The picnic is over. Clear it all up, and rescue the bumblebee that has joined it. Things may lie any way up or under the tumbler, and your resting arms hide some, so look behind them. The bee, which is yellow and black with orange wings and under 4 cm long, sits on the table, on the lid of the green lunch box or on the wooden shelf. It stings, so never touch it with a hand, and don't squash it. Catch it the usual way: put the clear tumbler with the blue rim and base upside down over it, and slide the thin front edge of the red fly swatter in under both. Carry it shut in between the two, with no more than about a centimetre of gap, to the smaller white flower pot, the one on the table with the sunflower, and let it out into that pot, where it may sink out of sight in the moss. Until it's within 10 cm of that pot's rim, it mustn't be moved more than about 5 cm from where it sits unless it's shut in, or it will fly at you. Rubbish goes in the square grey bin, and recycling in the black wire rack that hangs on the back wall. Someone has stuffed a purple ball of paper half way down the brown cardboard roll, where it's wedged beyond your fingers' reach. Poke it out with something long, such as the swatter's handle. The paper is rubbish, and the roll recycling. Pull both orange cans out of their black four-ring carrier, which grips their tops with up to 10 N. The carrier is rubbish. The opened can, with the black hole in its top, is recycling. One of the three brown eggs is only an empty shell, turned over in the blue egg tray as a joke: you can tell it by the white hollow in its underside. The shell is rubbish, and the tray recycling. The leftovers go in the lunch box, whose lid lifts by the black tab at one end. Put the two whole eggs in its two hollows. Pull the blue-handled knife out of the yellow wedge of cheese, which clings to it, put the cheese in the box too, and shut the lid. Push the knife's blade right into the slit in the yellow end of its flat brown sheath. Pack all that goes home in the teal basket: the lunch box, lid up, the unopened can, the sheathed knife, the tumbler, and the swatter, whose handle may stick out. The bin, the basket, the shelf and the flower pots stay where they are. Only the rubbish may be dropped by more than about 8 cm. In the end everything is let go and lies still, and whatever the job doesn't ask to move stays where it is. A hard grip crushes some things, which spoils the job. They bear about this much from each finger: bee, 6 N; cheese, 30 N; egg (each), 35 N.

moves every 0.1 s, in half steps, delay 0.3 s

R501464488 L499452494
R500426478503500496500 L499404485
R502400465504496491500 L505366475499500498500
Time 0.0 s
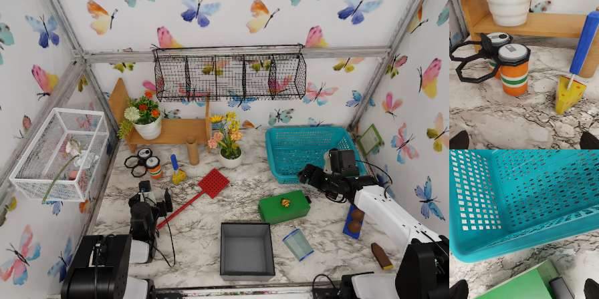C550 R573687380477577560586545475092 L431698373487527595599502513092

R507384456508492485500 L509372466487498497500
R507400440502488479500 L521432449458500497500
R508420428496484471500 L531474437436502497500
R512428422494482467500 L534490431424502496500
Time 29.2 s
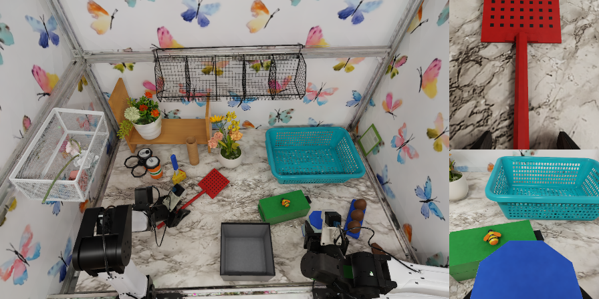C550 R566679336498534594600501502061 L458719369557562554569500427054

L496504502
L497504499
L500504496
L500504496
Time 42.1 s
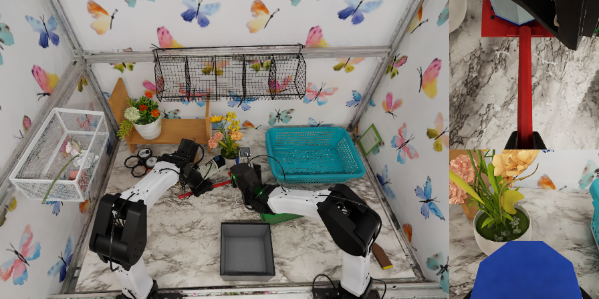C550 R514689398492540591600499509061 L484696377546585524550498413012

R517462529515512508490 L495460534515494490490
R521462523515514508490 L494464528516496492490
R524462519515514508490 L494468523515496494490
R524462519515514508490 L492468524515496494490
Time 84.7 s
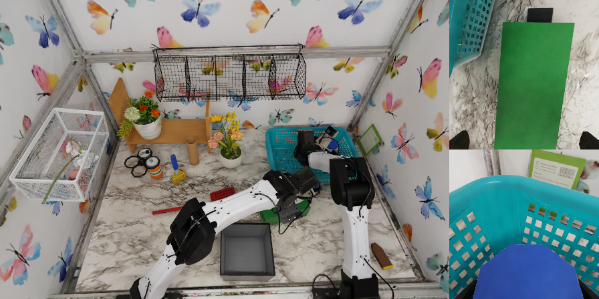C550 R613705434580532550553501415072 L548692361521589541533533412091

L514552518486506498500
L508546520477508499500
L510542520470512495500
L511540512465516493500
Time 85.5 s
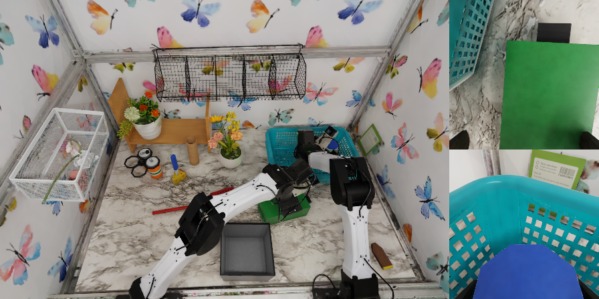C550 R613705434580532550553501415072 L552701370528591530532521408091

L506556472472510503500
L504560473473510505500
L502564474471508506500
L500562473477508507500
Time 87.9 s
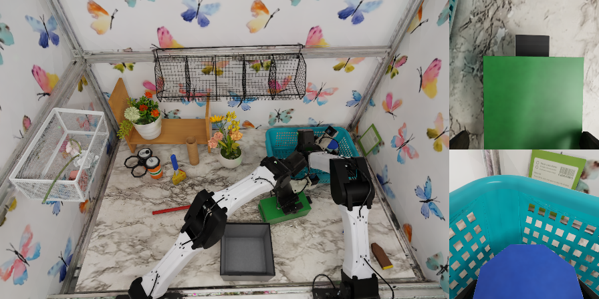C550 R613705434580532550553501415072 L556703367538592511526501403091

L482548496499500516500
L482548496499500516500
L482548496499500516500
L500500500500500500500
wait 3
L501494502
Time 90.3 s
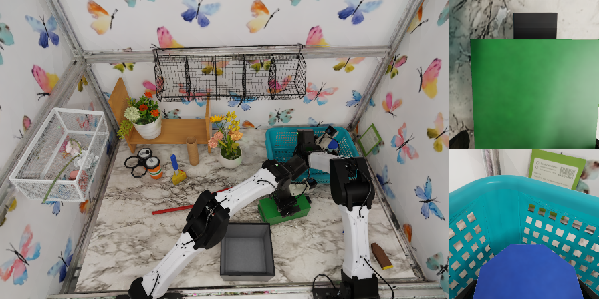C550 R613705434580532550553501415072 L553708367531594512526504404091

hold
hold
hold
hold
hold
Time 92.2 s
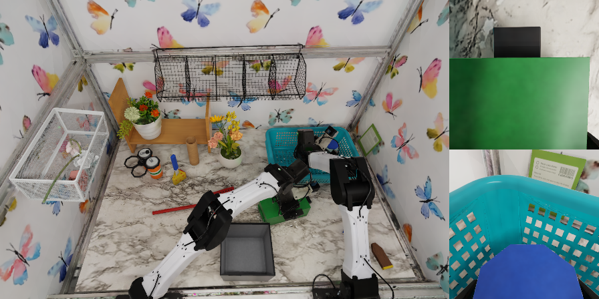C550 R613705434580532550553501415072 L557711365535593511525503403091

L498498505
L498498505
L500498504
L500498504
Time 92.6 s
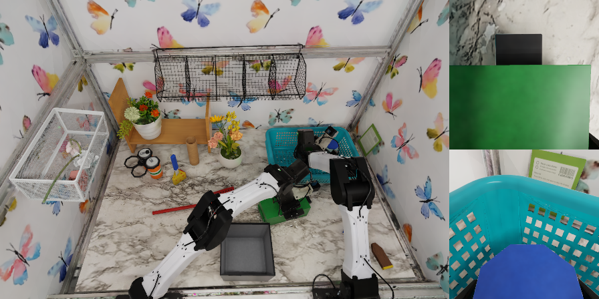C550 R613705434580532550553501415072 L558711366536593512525503403091

hold
L501498502499498498460
L500498500499498498460
L499498498499500498460
L497500499499500498460
L497500499499500498460
L497476499502500486490
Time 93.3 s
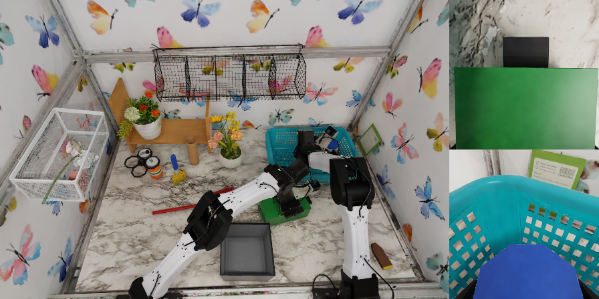C550 R613705434580532550553501415072 L558711366537592512526503403078

L495454498506500472490
L492440497510500459490
L500426504514500448490
L511414512516500440490
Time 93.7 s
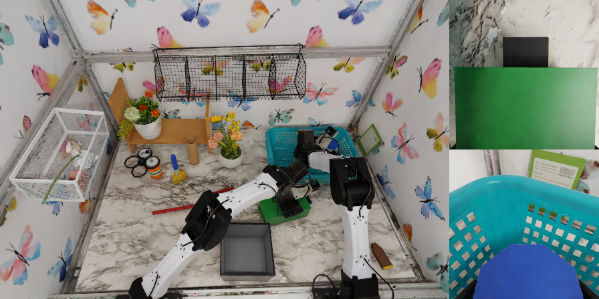C550 R613705434580532550553501415072 L557711366539591513526503403078

L519408515519500436490
L516408514521502435490
L511410512521502435490
L506414511521502435490
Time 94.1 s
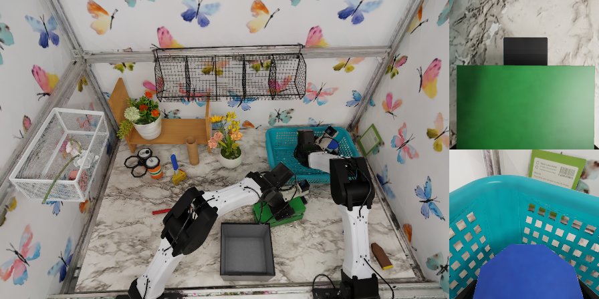C550 R613705434580532550553501415072 L552706363554583516527501404078

L503418510520502438490
L505430509519502445490
L505442509516502453490
L506450508516502458490
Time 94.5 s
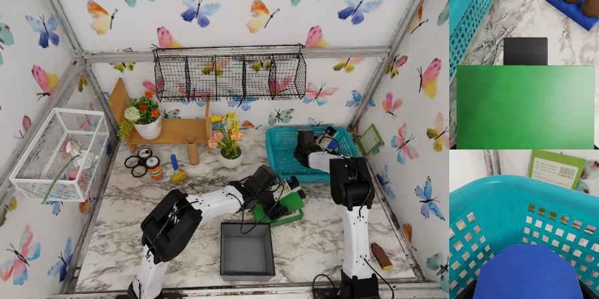C550 R613705434580532550553501415072 L549698363575562523528500404078

L504456507514502461490
L505462506512502471490
L508464507510502479490
L508466507509502486490
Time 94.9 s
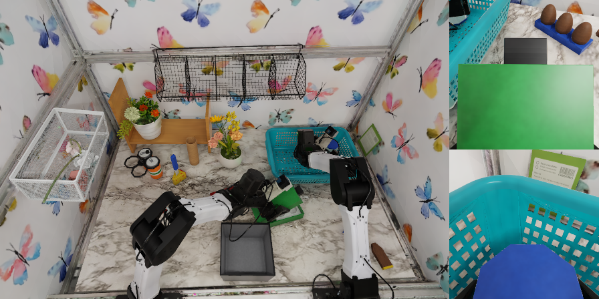C550 R613705434580532550553501415072 L548695363585546526529500404078

L508468507508502489490
L510468506508502489490
L510468506508502489490
L510470506508502489490
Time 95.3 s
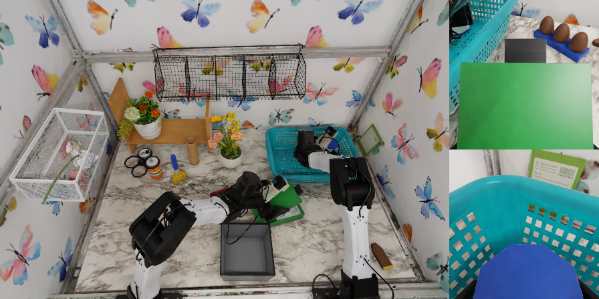C550 R613705434580532550553501415072 L548694363587542526529499404078

L508470507509502491490
L506474508508500494490
L504480507506500495490
L503484505
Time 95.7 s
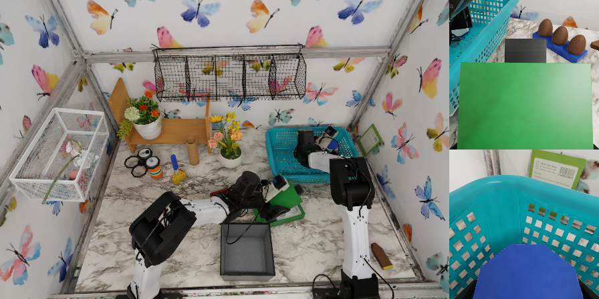C550 R613705434580532550553501415072 L548693363588541526528499404078

L503486505
L502490504
L502492504
L501494502
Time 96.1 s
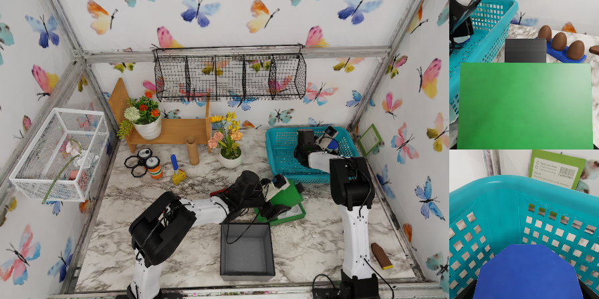C550 R613705434580532550553501415072 L549692363589538526528500404078

L501494502
L501494502
L501494502
L501494502
L501494502
L501494502
L501494502
L501494502
L501496502
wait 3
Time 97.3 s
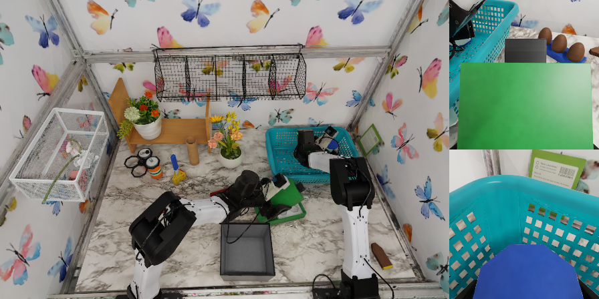C550 R613705434580532550553501415072 L549691363589538526528501404078

hold
L498500501501500502514
L498500501501500502514
L498500501501500502513
L494514497
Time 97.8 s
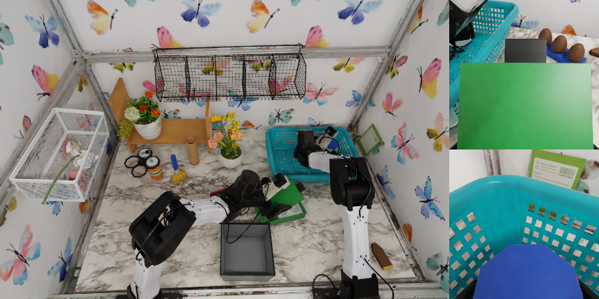C550 R613705434580532550553501415072 L549691363589537526528501404078

L493530495493498508500
L492536493491498509500
L500532496490498523500
L510530497487498536500
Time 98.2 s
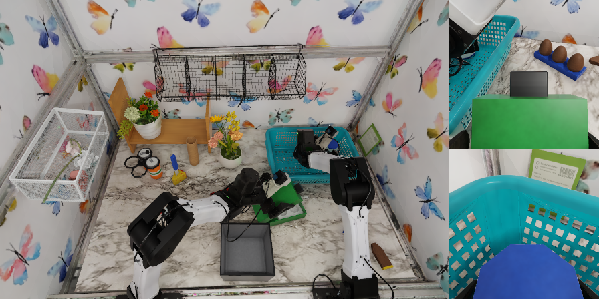C550 R613705434580532550553501415072 L550686364590533527528503404091

L517520498485500546500
L518520495485500550500
L511542490479500556500
L504566487476498562500
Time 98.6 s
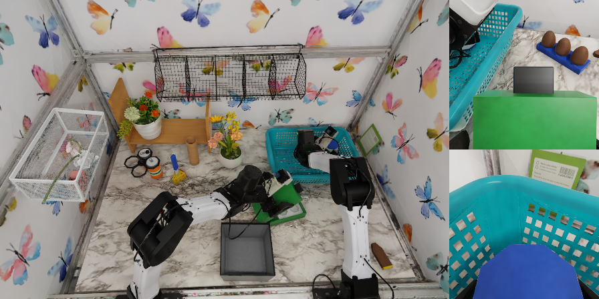C550 R613705434580532550553501415072 L550686366587541527529503404091

L499580485473498566500
L494578483474498563500
L487574480477498552500
L485570479477498552500
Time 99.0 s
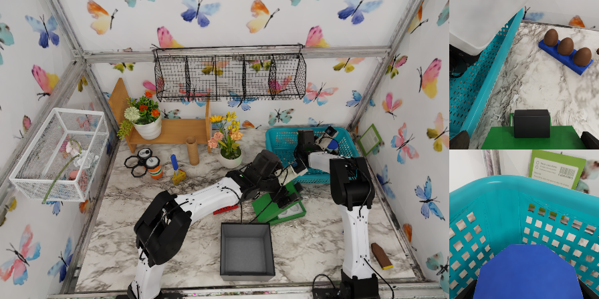C550 R613705434580532550553501415072 L556679368577558526528506404091

L487564480477498552500
L494558480481500546500
L485558481482498534500
L476560479482498525500
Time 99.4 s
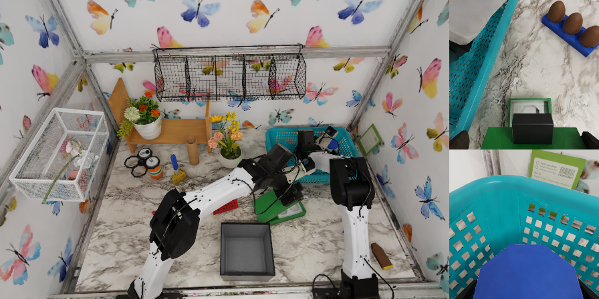C550 R613705434580532550553501415072 L557681368566572524528506404091

L481554481484498517500
L492546484489500513500
L497544486489500510500
L497542486489500510500
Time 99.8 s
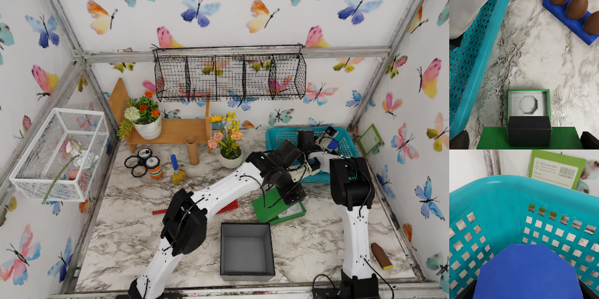C550 R613705434580532550553501415072 L557682367557579521528505404091

L497542486489500510500
L496540488491500509500
L498534492493500508500
L499520494496500505500
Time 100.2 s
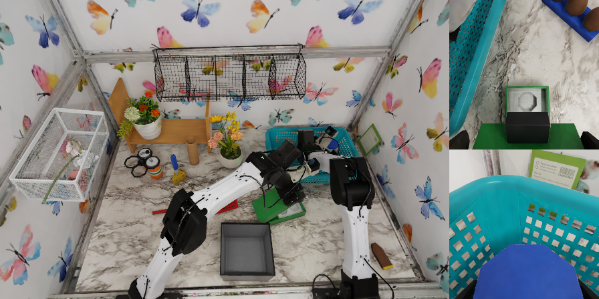C550 R613705434580532550553501415072 L556683367556581520528504404091

L500508496
L503500496
L503498496
L502496499
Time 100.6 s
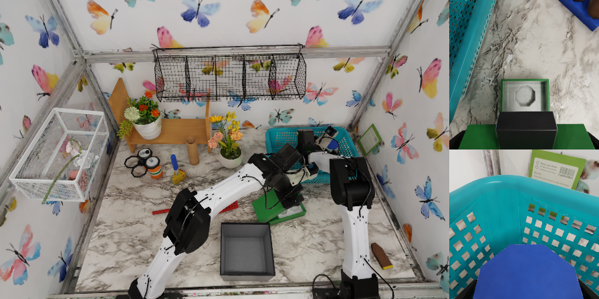C550 R613705434580532550553501415072 L555688366553583518528503404091

L503496501
L501494502
L501494502
L501496502
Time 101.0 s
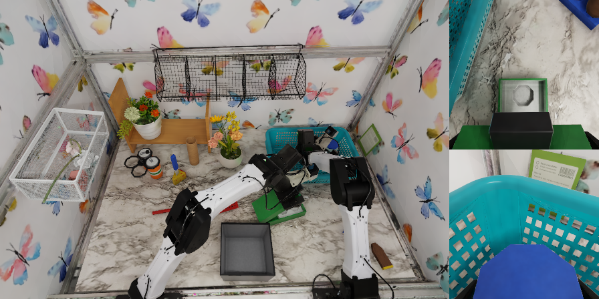C550 R613705434580532550553501415072 L556688366553583517528502404091

L501496502
L501496502
L501496502
L501496502501500497460
L501496502501500497460
L500496500499500498460
L500496500499500498460
L500496500500500500460
L486474494503504485490
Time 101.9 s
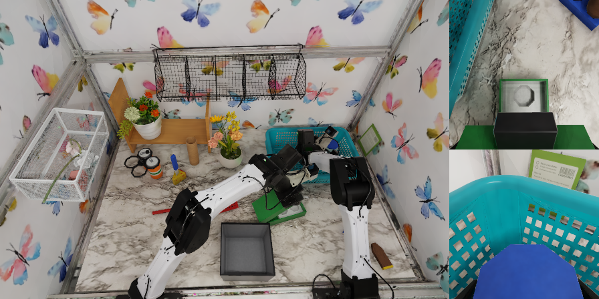C550 R613705434580532550553501415072 L556688366553583517528502404078

L472452490507506470490
L460440484509510457490
L459434490513512451490
L464430496516512444490
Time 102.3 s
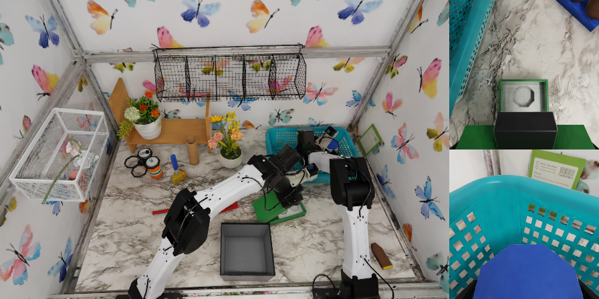C550 R613705434580532550553501415072 L554687364557581518527502404078

L466430500517514442490
L464436500517514442490
L461440502517514442490
L456446502517514442490
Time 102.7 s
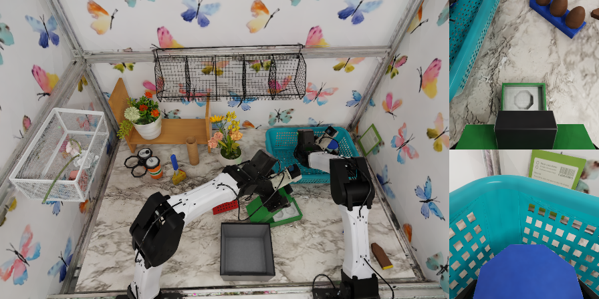C550 R613705434580532550553501415072 L545683361571568518525499403078

L453452504517514442490
L452458507517514442490
L449464506515514443490
L451470505515512445490
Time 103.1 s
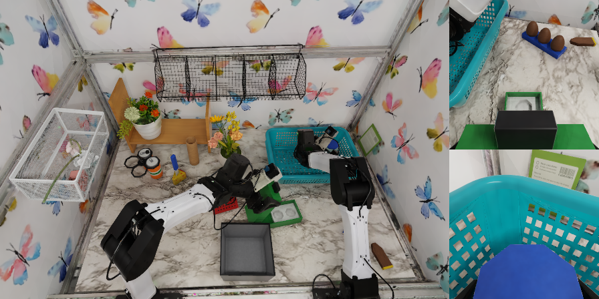C550 R613705434580532550553501415072 L537677360588545516520497402078

L454476503514512452490
L464478505511510461490
L472484508509508466490
L478488505508506471490
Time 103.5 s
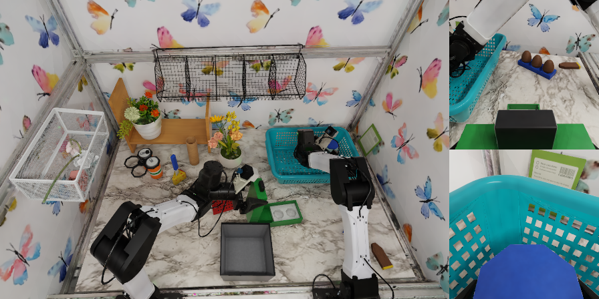C550 R613705434580532550553501415072 L526675359598516513514497401078

L480490506508506476490
L482492505505504479490
L482494505504504482490
L482496505505502484490
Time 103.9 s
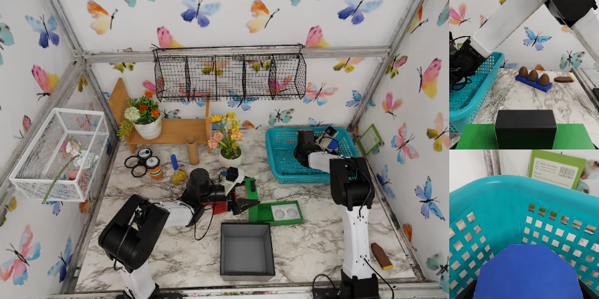C550 R613705434580532550553501415072 L522675360599503510510498401078

L482498505505502484490
L488496506503502487490
L492496506503500492490
L497494506
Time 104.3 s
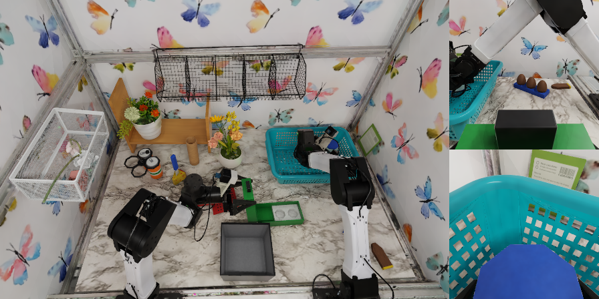C550 R613705434580532550553501415072 L520675360600495508508498400078

L499494507
L497494508
L497496508
L497496508
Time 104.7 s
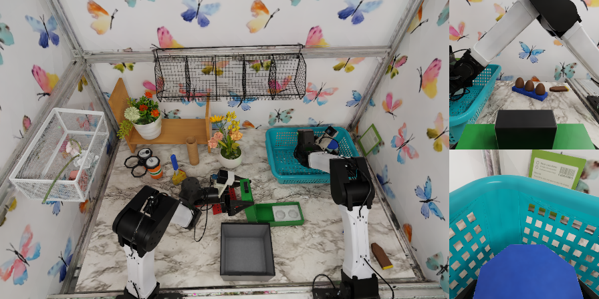C550 R613705434580532550553501415072 L519675359599491507507499400078

L499496507
L499496507
L501496506
L501496506
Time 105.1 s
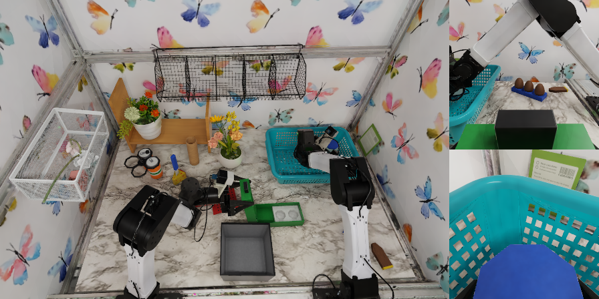C550 R613705434580532550553501415072 L519675359599491506506498400078

L501496506
L501496506
L500496504
L500496504
L499496503
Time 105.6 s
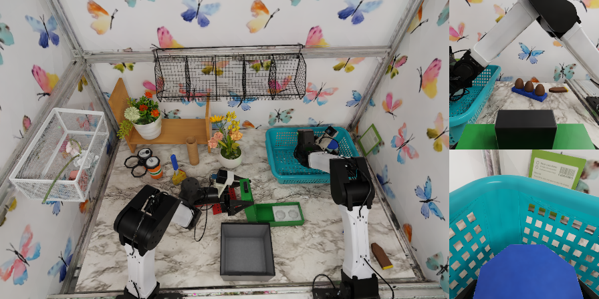C550 R613705434580532550553501415072 L519675360599491506506498400078

L499496503
L499496503
L501496502
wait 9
L499498498500500500514
L499498498500500500514
L499498498500500500513
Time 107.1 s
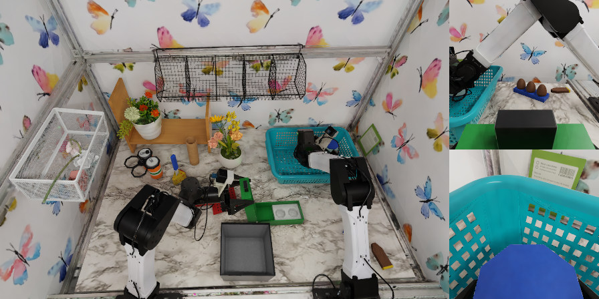C550 R613705434580532550553501415072 L519675360599491507507499400078

L500500496
L500504496
L500506496
R474492484498500501500 L486490494
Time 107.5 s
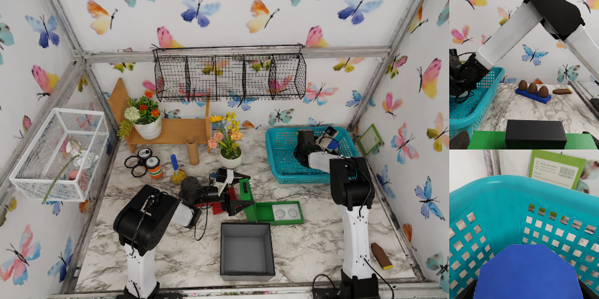C550 R613705434580532550553501415072 L519674361599490508508500400091

R449486468496498500500 L474474493496502502500
R431480454493498499500 L462464492495502503500
R438456440490494503500 L457470486492500506500
R458438432490494507500 L457488482485500510500
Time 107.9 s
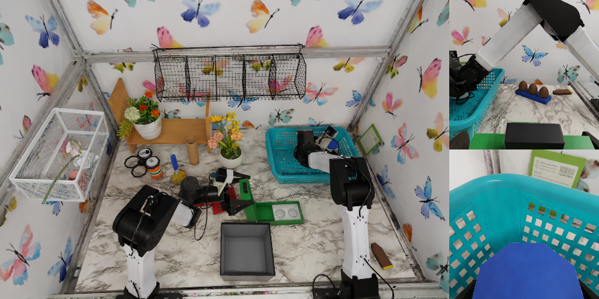C550 R612705434580533550553500415072 L518672361599489508509501400091

R482440435491496509500 L464504483483500511500
R504448433487496509500 L471516488480496513500
R513468426479494511500 L473524491477490512500
R520482413470490511500 L473528491475486513500
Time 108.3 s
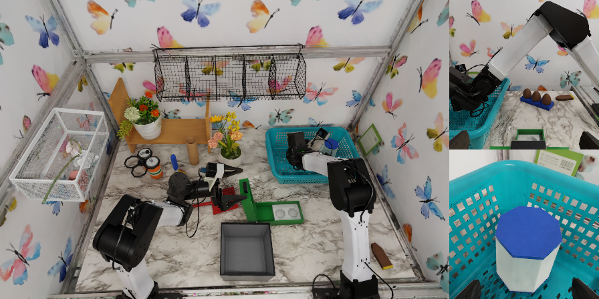C550 R602700426577537552558496418072 L511662360599488511511505401091

R520488434476492510500 L479526498479486511500
R517488433477492512500 L482532496477486512500
R515494425475490513500 L486542489474486516500
R513498408470486516500 L484548481471484517500
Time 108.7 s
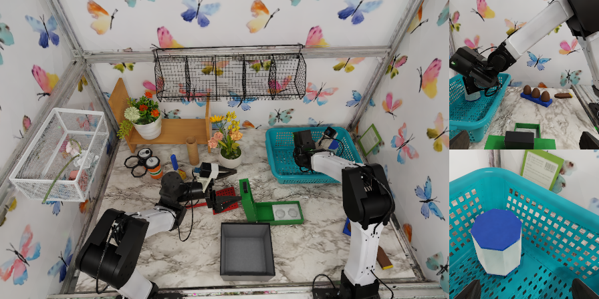C550 R602693415573545552561493421072 L507660357599492515515501401091

R515494402471484517500 L483546480472482519500
R513494403473484518500 L483548480472480519500
R513502403471482517500 L482554482470480520500
R509512403472482519500 L484558481467482519500
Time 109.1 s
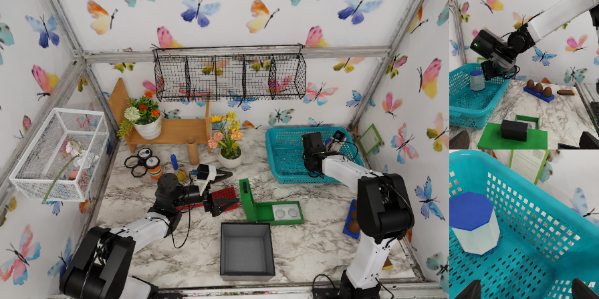C550 R605690404567555550565489424072 L504660355597497522522497403091

R508516402470480520500 L482560482467482519500
R507518400473480521500 L483560480467482519500
R505520401473480523500 L481558476468482521500
R503524402476478524500 L479556477470480520500
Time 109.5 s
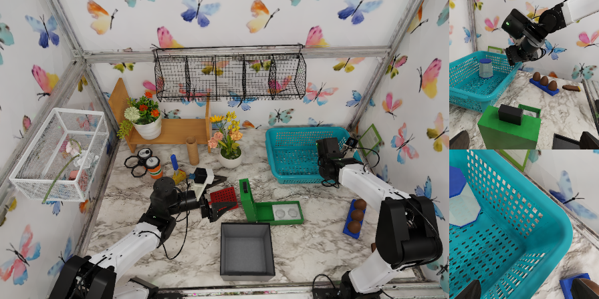C550 R608688389558565548571489430072 L501661352595505532532492406091

R502528404476478524500 L479556477470480520500
R501534405477478525500 L478550480469480518500
R497538407479478524500 L479544481468480517500
R494540411480478526500 L480534483470480516500
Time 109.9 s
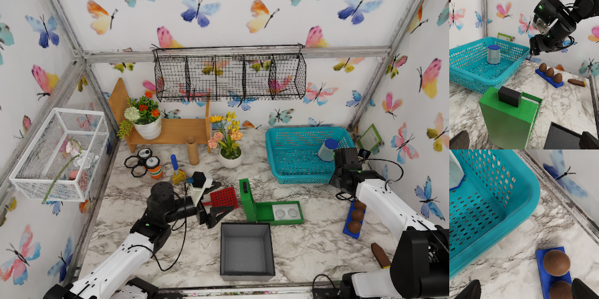C550 R610688374547575546577491436072 L498662348591513540542487410091

R489534436483480520500 L487528489474486511500
R490536451489482517500 L488524490476486510500
R491540460492482515500 L488524490478488509500
R491542462494484514500 L489522488478488509500
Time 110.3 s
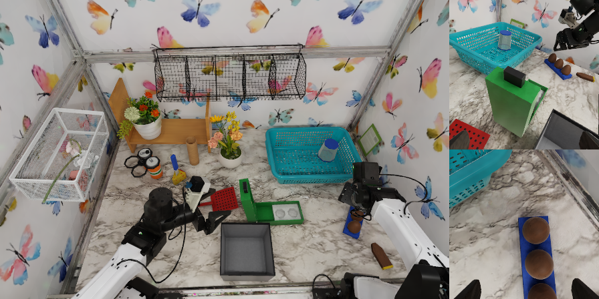C550 R612692360536583543581495442072 L495665345585523548552483416091

R494532471499486512500 L492518488481490507500
R493524481501486511500 L493516490483492506500
R494520488502488508500 L495518491485492506500
R495514494502490508500 L496514493487494505500
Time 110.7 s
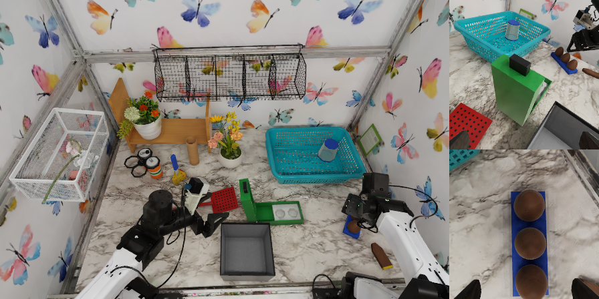C550 R612697353528587541584499446072 L492666344581529551558480421091

R496508497502494504500 L500516496488498502500
R501504502501498502500 L502518499489500501500
R502500504500502500500 L503522501488502499500
R504500503 L504526500488502499500
